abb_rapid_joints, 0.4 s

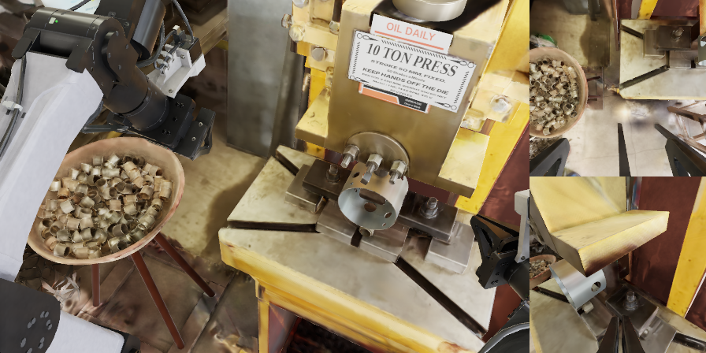R joints -25 96 50 21 -68 -21, 416 -207 189, 70 70 -16, 70 -71 -7, 5. L joints 11 75 94 -80 7 9, 280 225 299, 47 -2 -88, 0 -100 3, 92. Camera -87 -100 757, 59 30 -76, 45 -89 0
T_ROB_R: MoveAbsJ [-25.0,96.3,49.6,20.5,-68.0,-21.1], vmax, fine, tool0;
T_ROB_R: g_MoveTo 4.7;
T_ROB_L: MoveAbsJ [10.5,75.0,93.7,-80.4,6.9,8.7], vmax, fine, tool0;
T_ROB_L: g_MoveTo 92.0;

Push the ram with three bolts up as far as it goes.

T_ROB_R: MoveAbsJ [-18.1,110.0,55.9,49.6,-78.8,-4.6], vmax, fine, tool0;
T_ROB_R: g_MoveTo 0.0;
T_ROB_L: MoveAbsJ [-4.7,61.5,72.3,-56.3,-4.2,-7.1], vmax, fine, tool0;
T_ROB_L: g_MoveTo 81.0;
